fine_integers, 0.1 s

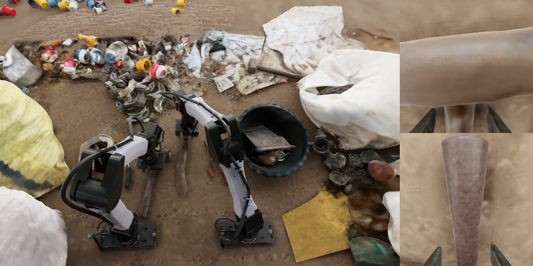R 409 12 30, 0 11 -99, 1 -99 -11, 51. L 264 144 19, 9 -1 -100, -11 -99 0, 55. Camera -145 -21 901, 55 -3 -83, -3 -100 2
40930,1180,2959,-30335,-181,-4,5150,26366,14448,1888,31255,-1668,1352,5481

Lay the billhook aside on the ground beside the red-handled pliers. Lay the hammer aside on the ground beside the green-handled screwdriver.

40519,954,2134,-30405,-167,200,5026,26381,14543,1863,31233,-1899,1336,5362
